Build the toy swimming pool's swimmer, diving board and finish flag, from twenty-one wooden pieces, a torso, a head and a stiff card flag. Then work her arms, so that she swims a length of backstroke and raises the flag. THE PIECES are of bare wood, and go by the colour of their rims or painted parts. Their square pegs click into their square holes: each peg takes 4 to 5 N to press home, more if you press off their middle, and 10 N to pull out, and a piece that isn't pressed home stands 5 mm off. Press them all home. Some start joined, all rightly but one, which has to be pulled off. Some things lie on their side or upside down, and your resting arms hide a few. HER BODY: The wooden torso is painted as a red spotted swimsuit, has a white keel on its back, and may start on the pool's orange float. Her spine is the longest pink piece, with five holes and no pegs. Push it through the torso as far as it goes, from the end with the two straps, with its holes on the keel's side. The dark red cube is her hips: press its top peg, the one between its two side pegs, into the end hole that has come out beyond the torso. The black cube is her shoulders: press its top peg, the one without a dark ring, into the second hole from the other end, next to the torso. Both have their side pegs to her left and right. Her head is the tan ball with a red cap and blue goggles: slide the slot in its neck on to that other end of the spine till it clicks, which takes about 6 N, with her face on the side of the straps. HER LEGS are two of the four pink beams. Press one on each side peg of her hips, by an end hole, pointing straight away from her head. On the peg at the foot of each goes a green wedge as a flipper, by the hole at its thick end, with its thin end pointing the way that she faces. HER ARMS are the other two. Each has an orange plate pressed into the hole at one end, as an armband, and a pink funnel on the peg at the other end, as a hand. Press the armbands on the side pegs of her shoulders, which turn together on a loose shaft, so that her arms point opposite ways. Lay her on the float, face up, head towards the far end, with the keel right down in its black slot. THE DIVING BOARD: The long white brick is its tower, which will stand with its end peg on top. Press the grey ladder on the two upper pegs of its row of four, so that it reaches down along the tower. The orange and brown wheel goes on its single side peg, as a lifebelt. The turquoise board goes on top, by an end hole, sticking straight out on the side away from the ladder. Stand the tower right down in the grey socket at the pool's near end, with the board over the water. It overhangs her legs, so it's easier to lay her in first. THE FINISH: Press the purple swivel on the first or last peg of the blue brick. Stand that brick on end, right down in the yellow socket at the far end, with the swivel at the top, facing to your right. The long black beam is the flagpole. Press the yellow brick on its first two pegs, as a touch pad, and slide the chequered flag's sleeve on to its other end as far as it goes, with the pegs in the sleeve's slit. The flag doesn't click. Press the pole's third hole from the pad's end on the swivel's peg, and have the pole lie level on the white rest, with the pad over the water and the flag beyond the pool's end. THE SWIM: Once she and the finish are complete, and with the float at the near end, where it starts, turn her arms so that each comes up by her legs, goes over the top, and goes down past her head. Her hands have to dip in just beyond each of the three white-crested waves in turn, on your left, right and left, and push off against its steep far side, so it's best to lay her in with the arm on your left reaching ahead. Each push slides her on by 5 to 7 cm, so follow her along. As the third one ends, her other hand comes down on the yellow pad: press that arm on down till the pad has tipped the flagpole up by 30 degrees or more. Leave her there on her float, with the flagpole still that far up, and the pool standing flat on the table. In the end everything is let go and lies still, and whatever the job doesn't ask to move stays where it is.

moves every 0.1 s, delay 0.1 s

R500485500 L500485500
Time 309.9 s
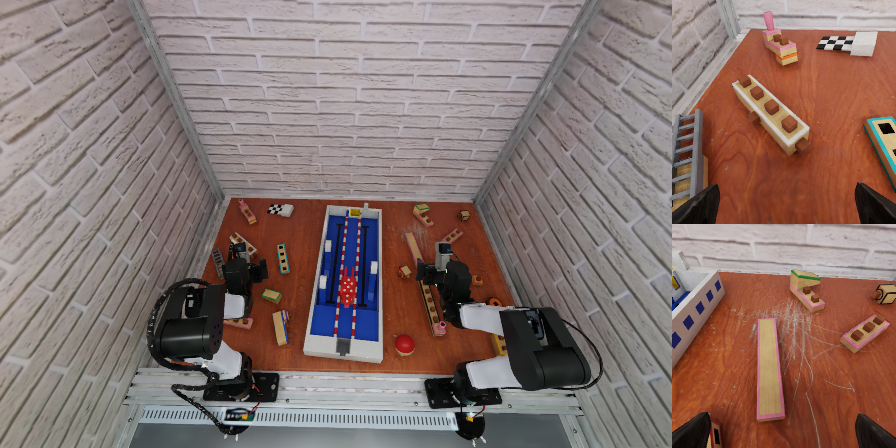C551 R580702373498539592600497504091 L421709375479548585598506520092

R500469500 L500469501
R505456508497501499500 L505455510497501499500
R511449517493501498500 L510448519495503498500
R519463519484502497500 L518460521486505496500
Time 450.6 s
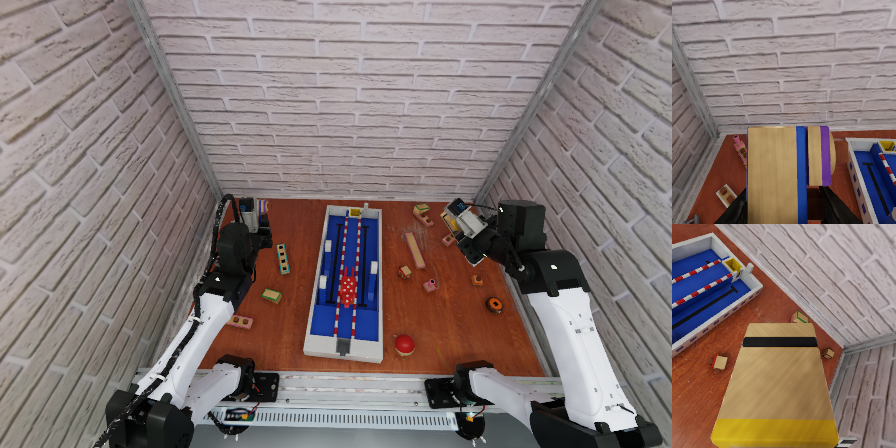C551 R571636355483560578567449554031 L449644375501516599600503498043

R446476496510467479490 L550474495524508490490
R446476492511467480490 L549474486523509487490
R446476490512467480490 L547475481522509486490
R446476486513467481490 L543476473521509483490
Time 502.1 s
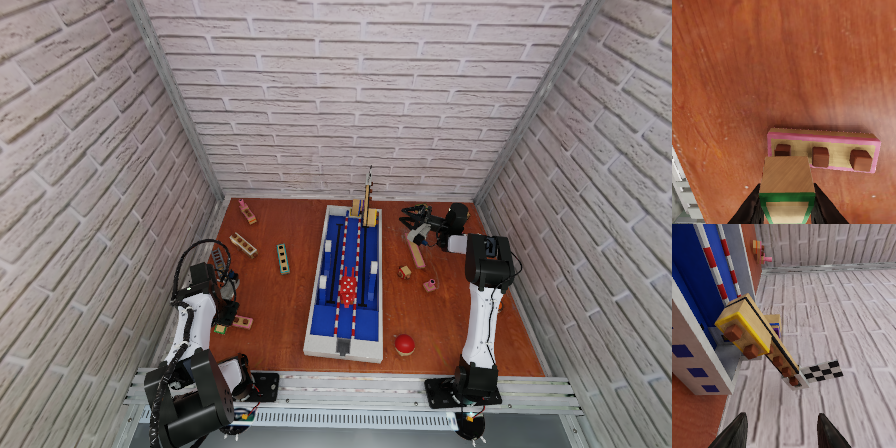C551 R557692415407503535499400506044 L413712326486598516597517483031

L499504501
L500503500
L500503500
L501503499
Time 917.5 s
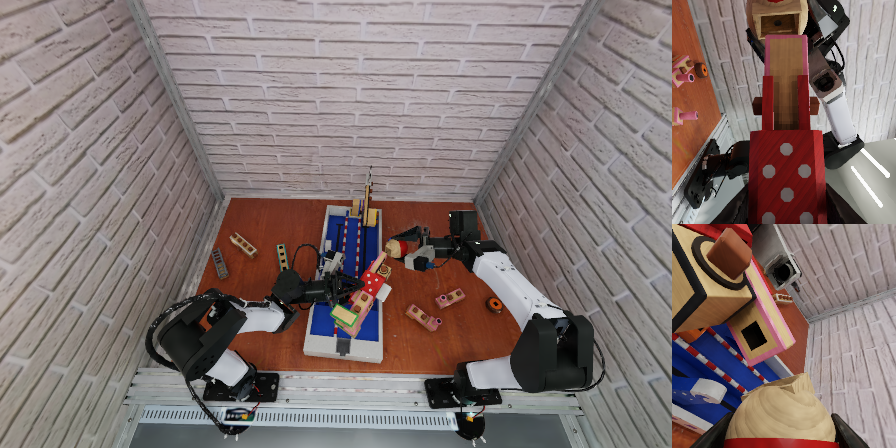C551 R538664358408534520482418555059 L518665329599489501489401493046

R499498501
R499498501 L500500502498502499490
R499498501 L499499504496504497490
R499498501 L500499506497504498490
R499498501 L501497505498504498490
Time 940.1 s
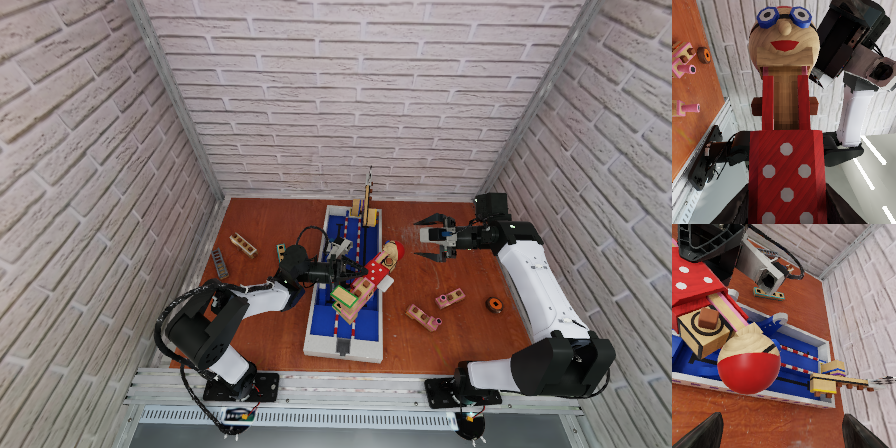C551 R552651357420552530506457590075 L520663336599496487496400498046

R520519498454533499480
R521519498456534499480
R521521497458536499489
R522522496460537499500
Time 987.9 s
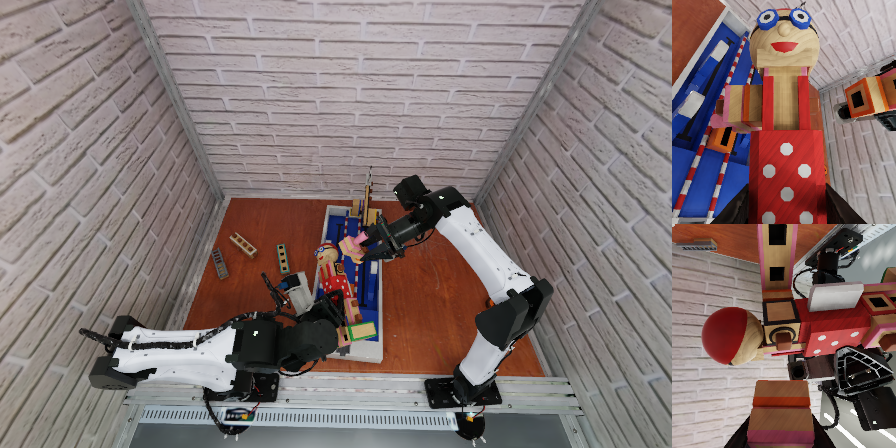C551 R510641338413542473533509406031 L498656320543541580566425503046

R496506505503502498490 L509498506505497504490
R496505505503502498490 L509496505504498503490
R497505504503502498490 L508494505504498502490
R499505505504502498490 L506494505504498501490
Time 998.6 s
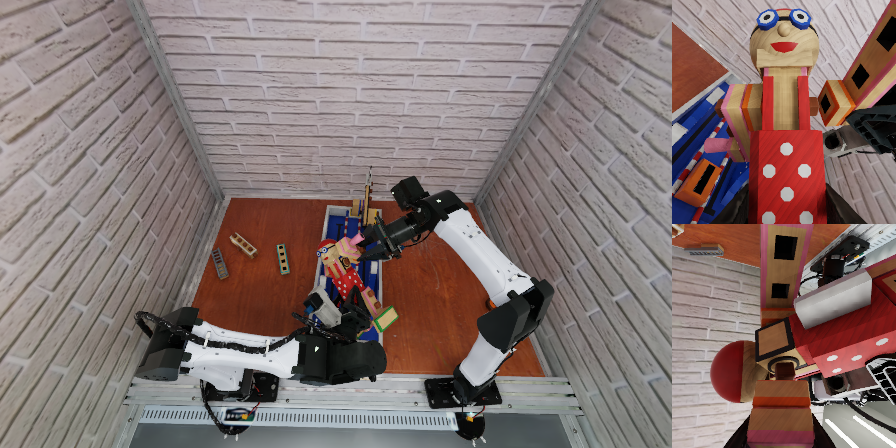C551 R508644339414544475532511406031 L506658324514514598566425501046

L506501503508491500490
L511502503509491499490
L508500503508493498490
L503496503507494498490
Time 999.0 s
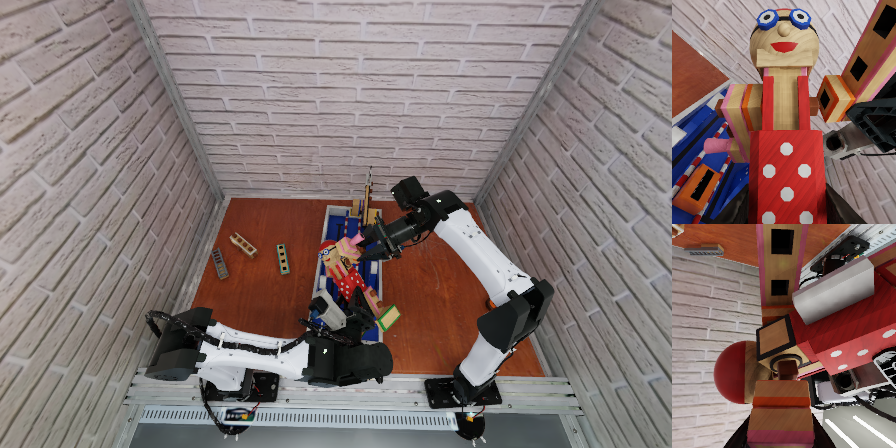C551 R508644339414544475532511406031 L510660324510510599568427501046

L497493502507494498490
L495494502506494498490
L495495502506494498490
L495496502505495498490
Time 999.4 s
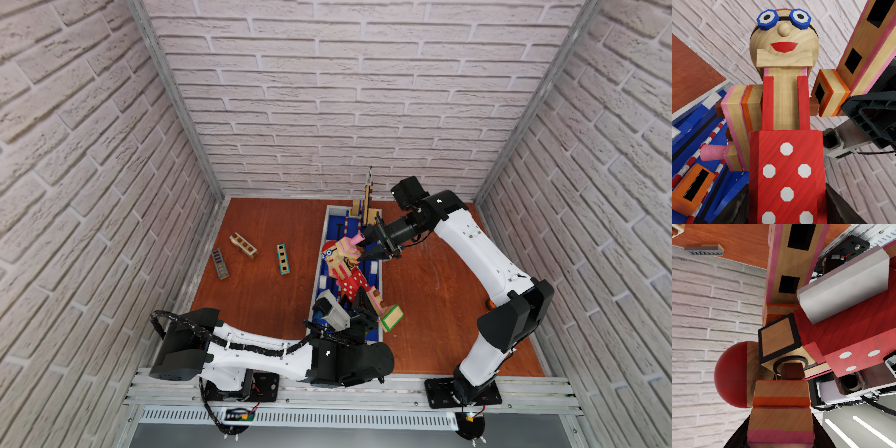C551 R508643339414544475532511406031 L510659324509508599567426500046

L495496501505495499490
L495496501504495499490
L495496501504495499490
L495496502504495499490
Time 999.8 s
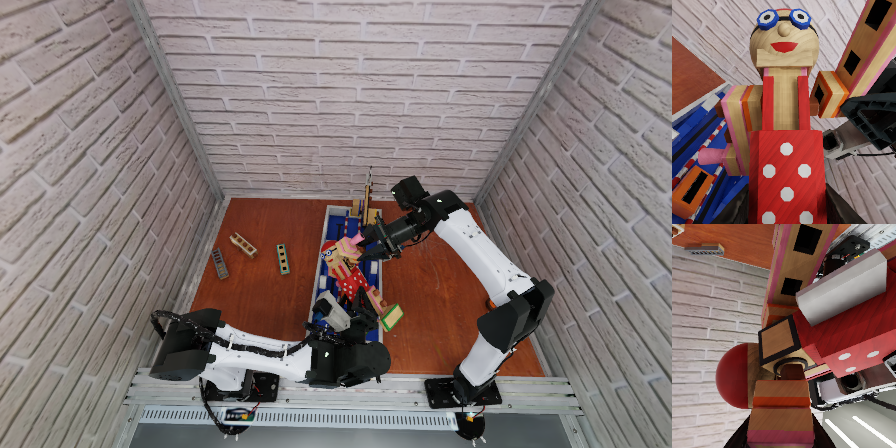C551 R508643339414544475532511406031 L510659324508507599567426500046

L496497501503496499490
L497498501503497499490
L497498501503497499490
L497498501502497498490
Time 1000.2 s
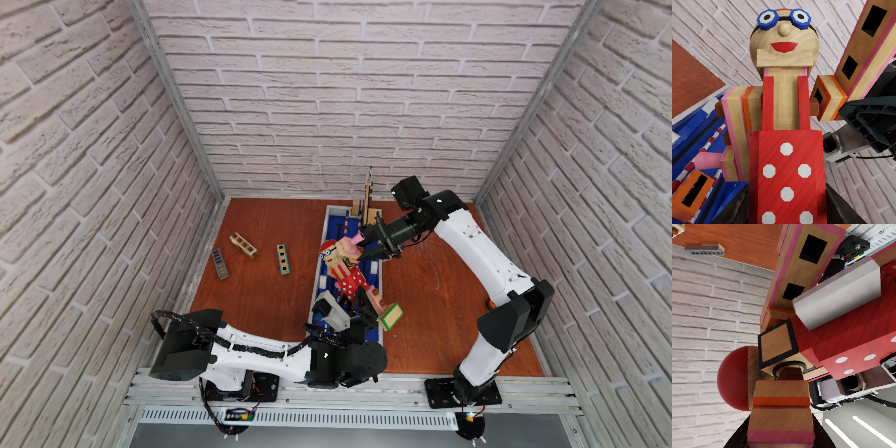C551 R508643339414544475532511406031 L509658324507506600567426499046

L498499501502497498490
L498499501502497499490
L499500501502498499490
L499502501
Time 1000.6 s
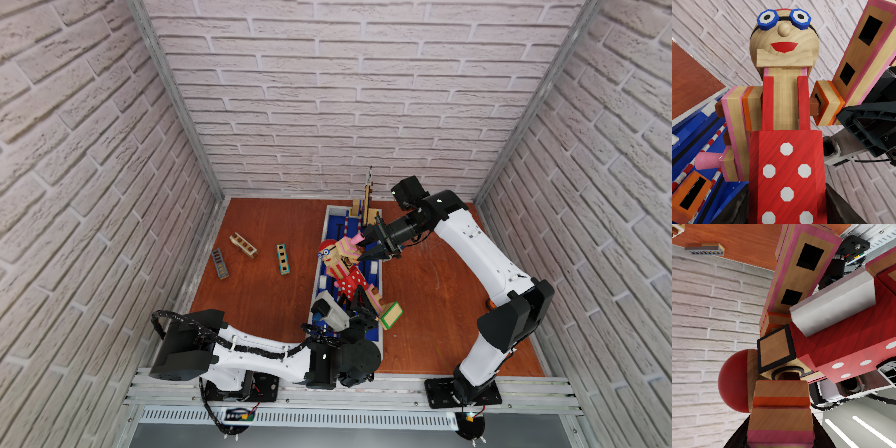C551 R508643339414544475532511406031 L509657324506505600566425500046

L500503501
L501503500
L503503500
L503502500
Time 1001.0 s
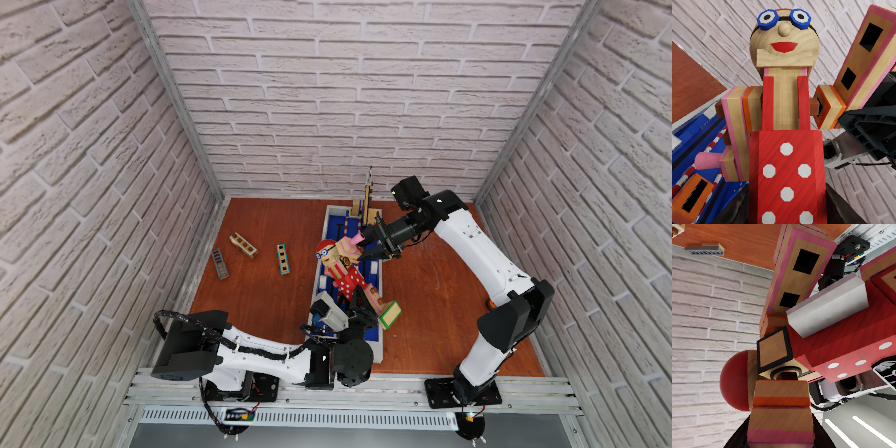C551 R508643339414544475532511406031 L508657324504504600566425500046

L503503501
L504503501
L505503501
L506504500
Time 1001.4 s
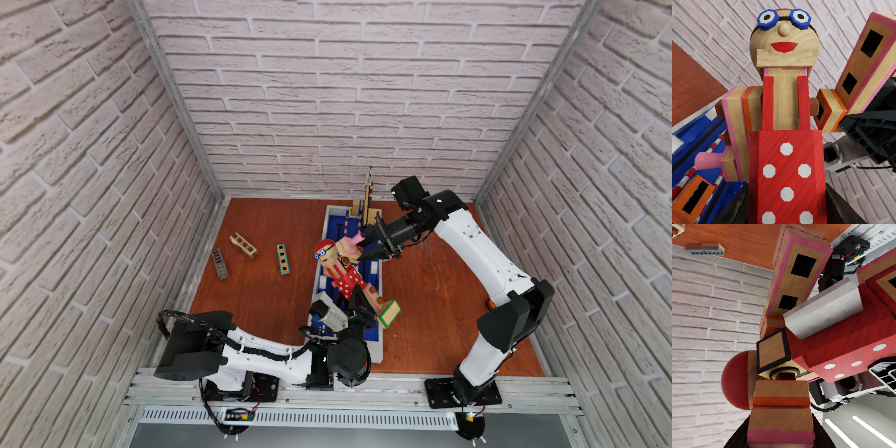C551 R508643339414544475532511406031 L507657325503504600566425501046

L506504500
L506504500
L506504501
L506504501
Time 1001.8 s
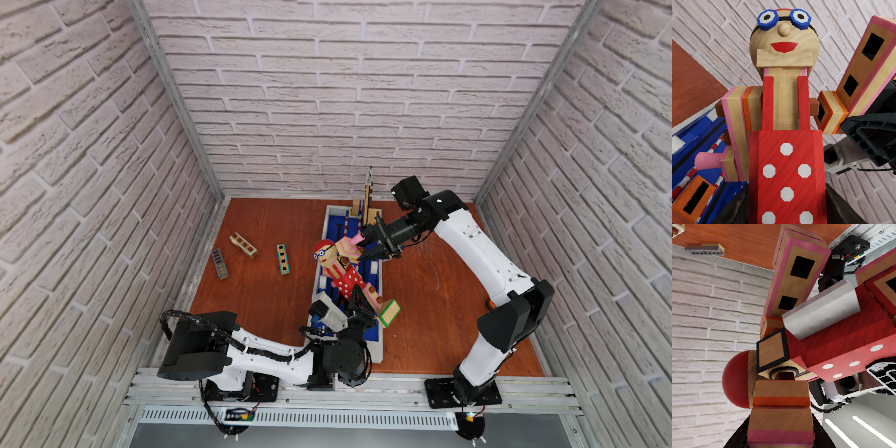C551 R508643339414544475532511406031 L507657325502504600565424502046

L506505500
L506505500
L506505500
L506505501
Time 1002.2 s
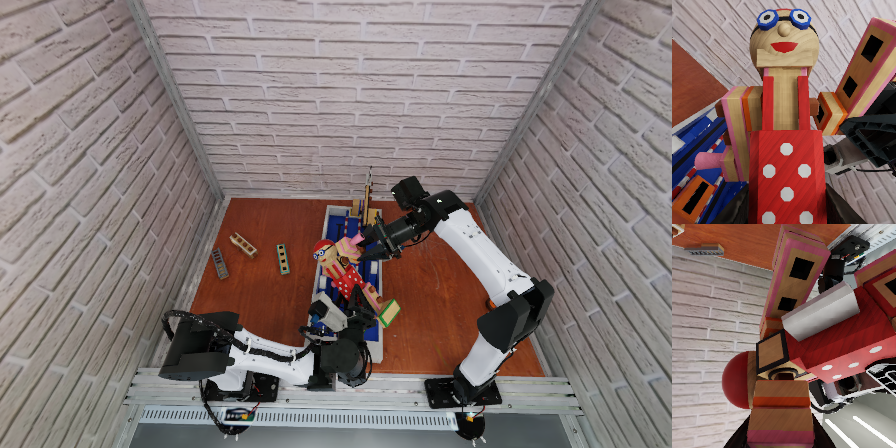C551 R508643339414544475532511406031 L507657325502504600565424502046

L506505501
L506505501
L506505500
L507505500
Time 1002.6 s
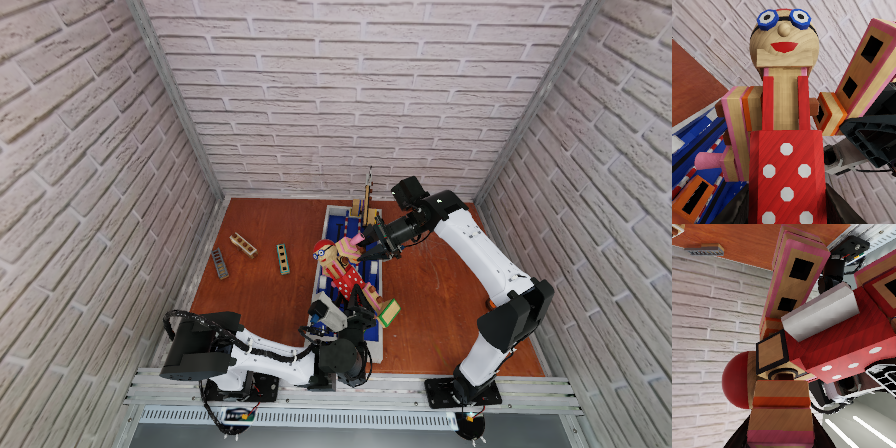C551 R508644339414544475532511406031 L507657325502504600565424502046

L507505500
L506505501
L506505501
L506505500
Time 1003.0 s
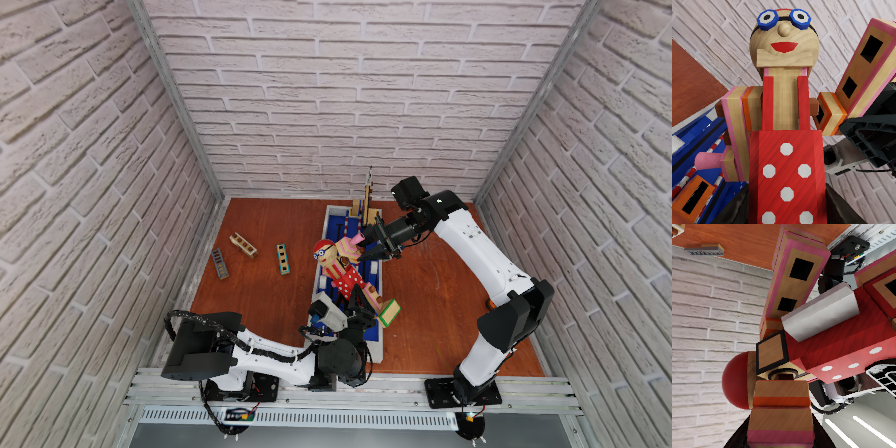C551 R508644339414544475532511406031 L507656325502504600565424502046

L506505500
L506506500
L506506501
L507506501
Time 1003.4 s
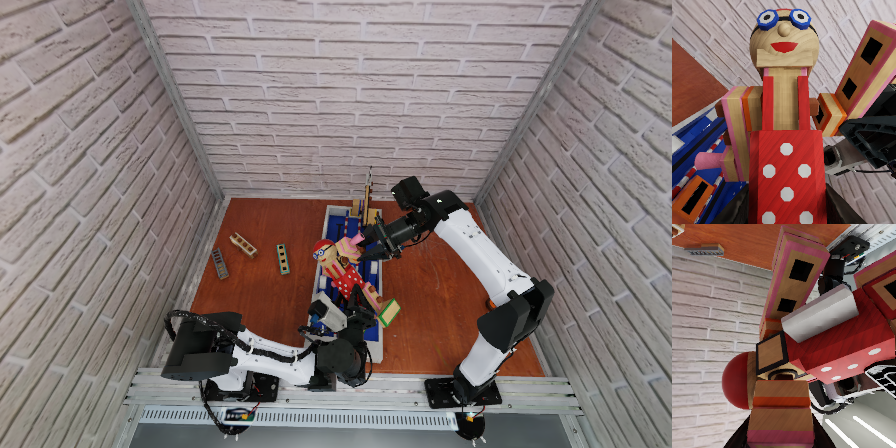C551 R508644339414544475532511406031 L507656325502504600565424502046

L507505500
L507505500
L506505500
L506505501
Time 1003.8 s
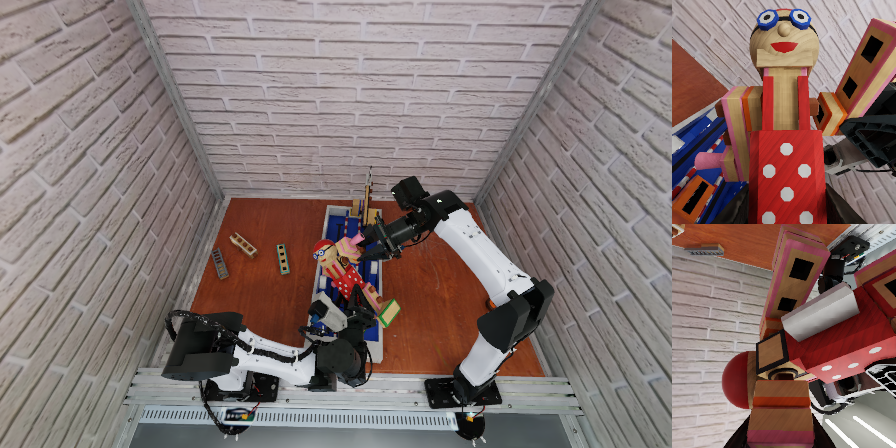C551 R508644339414544475532511406031 L507657325502504600565424502046

L506505501
L507505501
L507505500
L507505500
L507505500
L506505501
L506505501
R500492500 L509508502501507503490
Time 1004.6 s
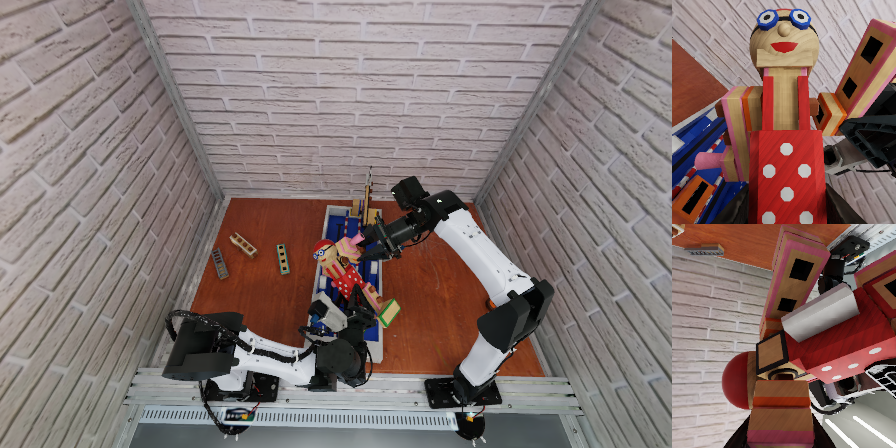C551 R508644339414544475532511406031 L507656325502504600565424502046

R500484500 L511511504502511505490
R501483501 L513513506500517506490
R502488503 L517511508499522505490
R503500504498501498490 L525510508495527504490
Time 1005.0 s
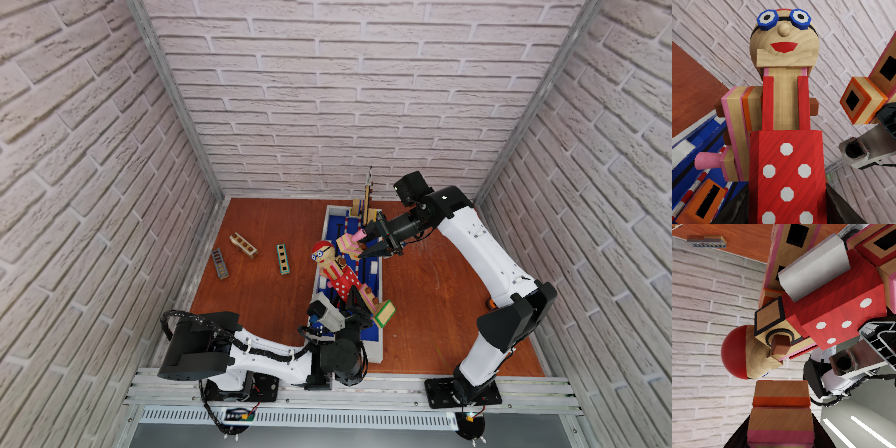C551 R509638339413543476532514406031 L504659326503504600569427501046

R502505504498501498490 L531516505491529505490
R505507507499502498490 L534522504485530507490
R508508509500503499490 L533523502481528506490
R519518514501506498490 L531520501475525503490
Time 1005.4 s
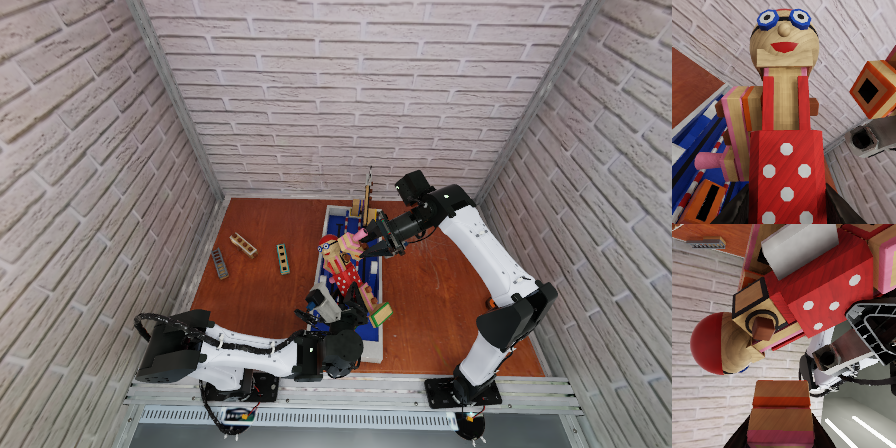C551 R510639339413544477531511406031 L507662330519512598574433494046

R529526518503508497490 L527520500471521501490
R538529521506510498490 L524521499467517501490
R541528523510510498490 L520522498465514501490
R535525520511508499490 L517522496466510501490
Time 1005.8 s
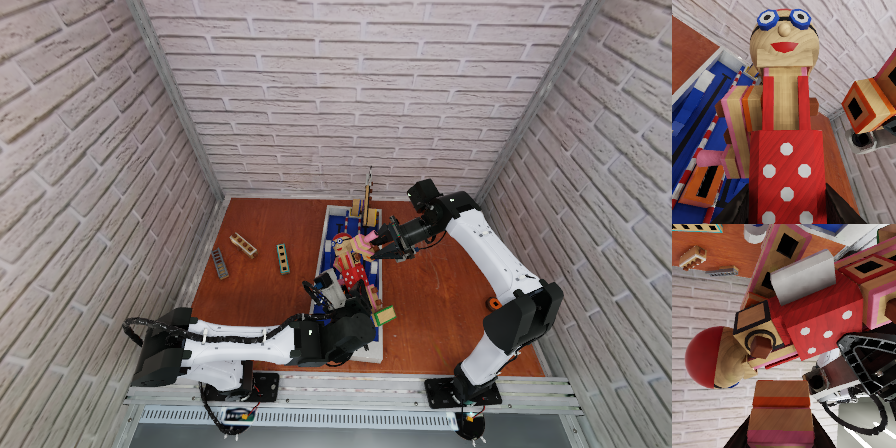C551 R521650345413547485520507402031 L512664333528534590576435501046

R527521517511506499490 L516524494468507501490
R516516513509503499490 L516523492472505501490
R509511509508502499490 L516518491476504500490
R502507506507501500490 L516510492481503498490
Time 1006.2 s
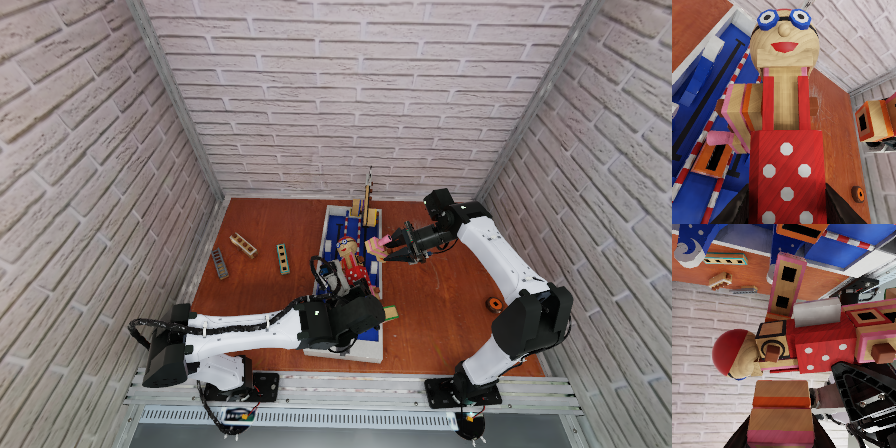C551 R529657349413549492515511402031 L514669333527555579579441514046

R499506503506501500490 L516504494485502497490
R496503502506501500490 L516500495489502496490
R495501502505501500490 L517498497491502495490
R495500502504501500490 L516498497492502495490
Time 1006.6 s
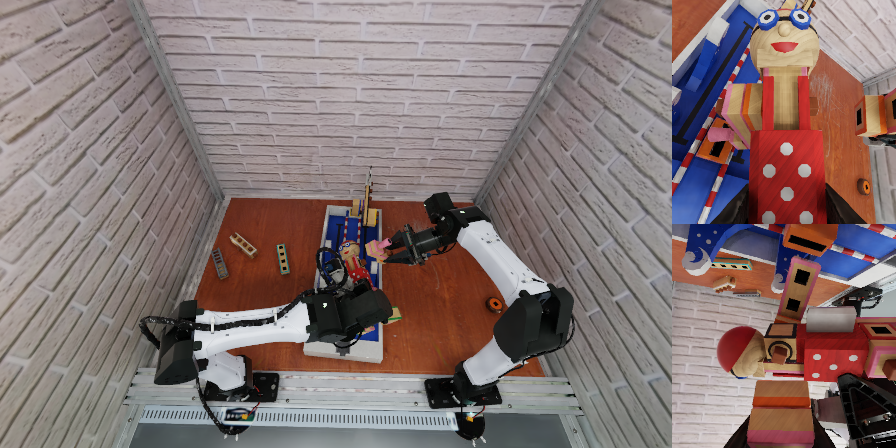C551 R529660349413549495514514402031 L515669333526560575580443518046

R494499501 L516498497493502495490
R494499500 L516497497494502494490
R494499500 L516497497494502494490
R496498499 L515498497494502494490
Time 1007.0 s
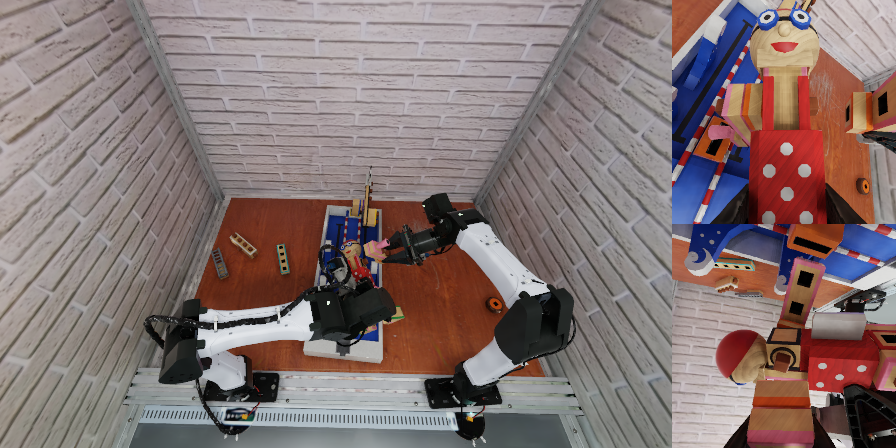C551 R527661350413549495514515402031 L517668333526561575580444519046

R497498499 L514498497494502494490
R498497499 L513499497494502494490
R498497500 L513500497494502495490
R498497499 L513499497494502494490
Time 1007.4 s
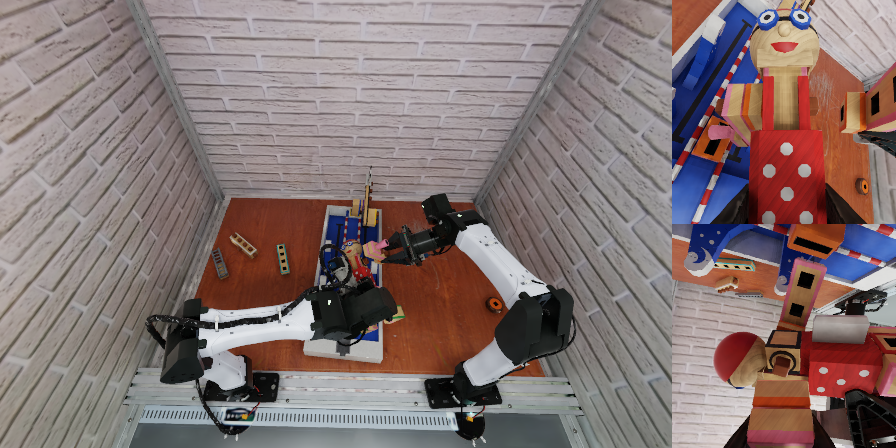C551 R527661350413549496514516402031 L517668333526561575580444519046

R498497499 L513499497494502494490
R498497499 L513499496494502494490
R498497499 L513499496494502494490
R498497499 L513499496494502494490
R498497499 L513499497494503494490
R499498500 L513499497494503494490
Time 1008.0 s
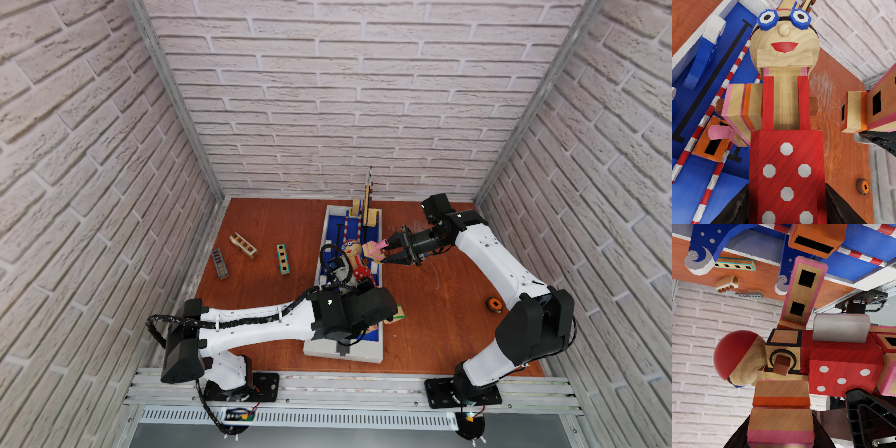C551 R527661349413549496514517402031 L517668333526562574580443519046

L511499497495502495490
L510499497496502495490
L510499498496502495490
L509500498496502496490
L510500497496502496490
L509500498496502496490
L509499498496502496490
L509499498496502496490
L509499498496502496490
L509499498496502496490
L509499498496502496490
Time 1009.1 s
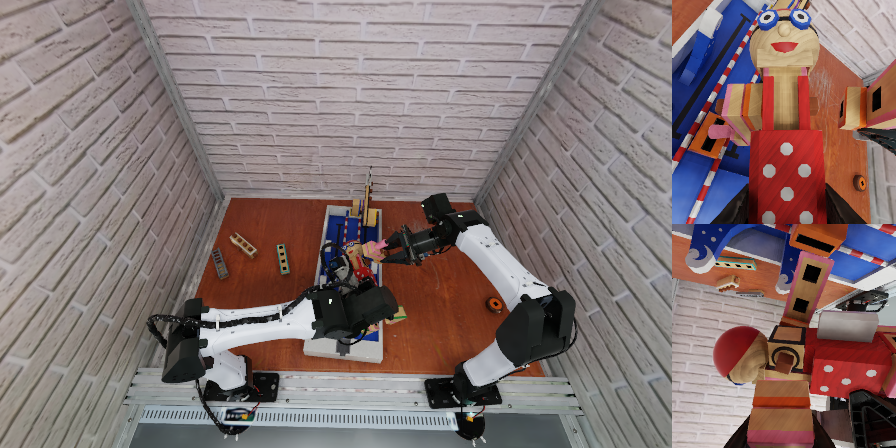C551 R527660349413549497514517402031 L518668333527563573580443519046

L508500498497501496490
L505501498498501497490
L503501499
L503500499
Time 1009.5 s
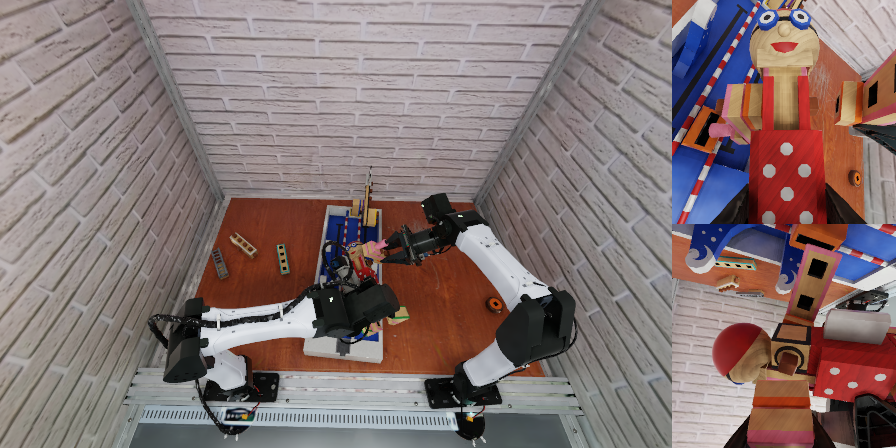C551 R527660349413549497514517402031 L520668333529564571579442520046

L502500500
hold
L502500500
hold
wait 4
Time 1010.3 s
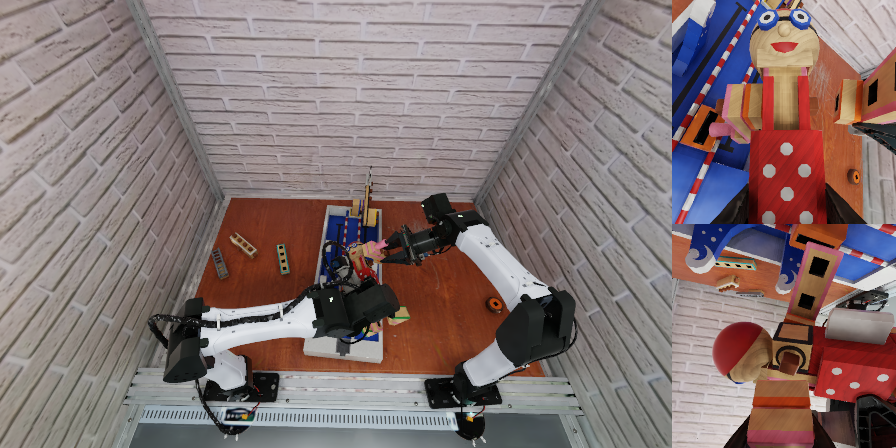C551 R527660349413549497514517402031 L520668332530564571578441520046

hold
hold
hold
hold
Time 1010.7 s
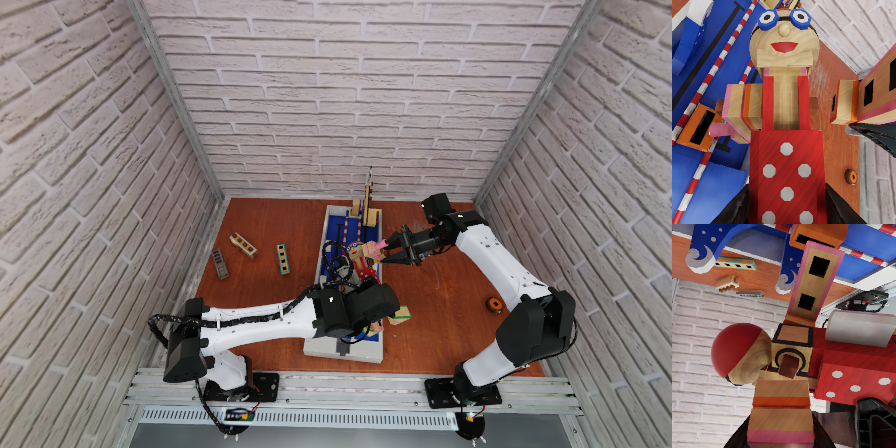C551 R527660349413549497514517402031 L520668333531563571578440520046

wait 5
R499502498496503499490 L501503500503497501490
R498504497493505498490 L503505500507494502490
R498504496493505498490 L503504501508493502490
R500504496495504499490 L503504501511492503490
R501502496498503499490 L502502502513490503490
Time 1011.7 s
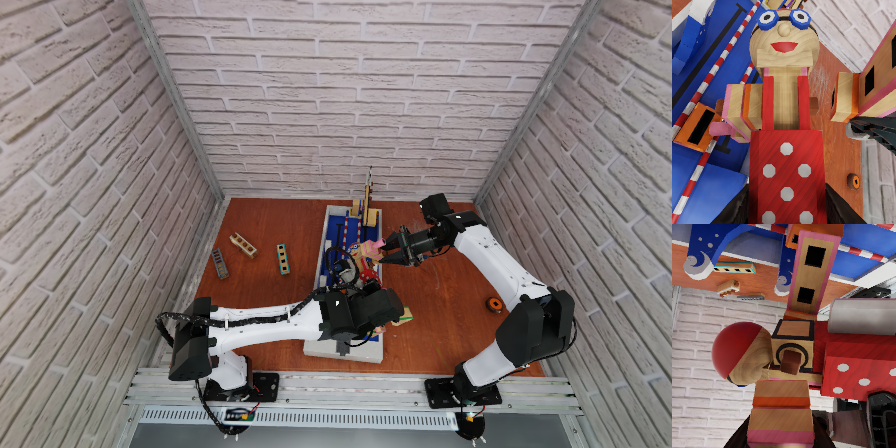C551 R526661349414550497510511401031 L522670332527562574578441521046

R502500496 L500499504512490502490
R502500496 L497497505510492502490
R501500496 L495493505507494501490
R501501496 L494491504507495501490
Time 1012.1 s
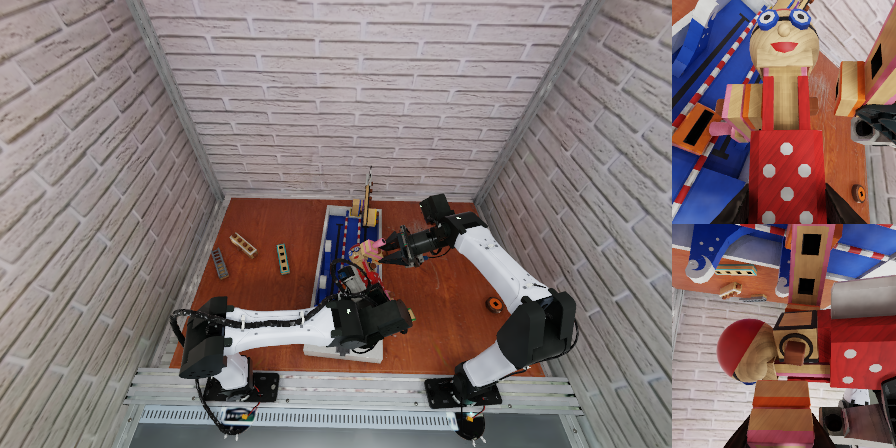C551 R526661350414551498509511401031 L523672332523557579577440521046

R501501496 L495492503506496501490
R502501496 L495493503505497502490
R502501495 L496493502505498502490
R501501495 L496494502505498502490
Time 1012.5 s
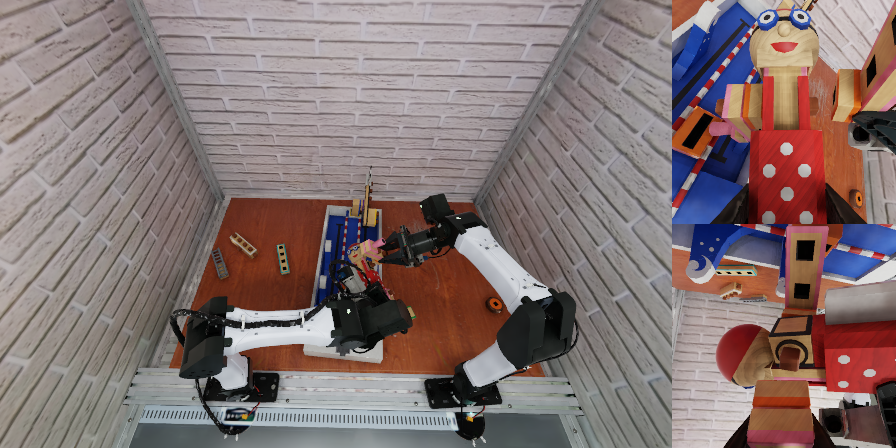C551 R526661350414551498509511401031 L523671333522556580576439522046

R502501495 L496494502505498502490
R502501496 L495494502504498503490
R502501496 L494495502504498503490
R501501495 L494495501504498503490
